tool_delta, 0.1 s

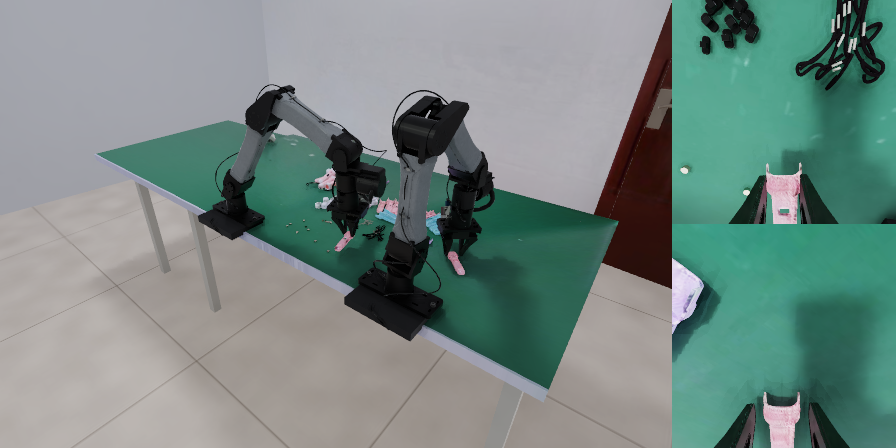R 314 599 875, -2 100 -1, 100 2 5, 39. L 30 568 935, 4 100 9, 89 0 -46, 24. Camera 618, -1 50 86, 100 1 0

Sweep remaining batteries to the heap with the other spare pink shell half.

R500500500500500500499 L500498505501502499489
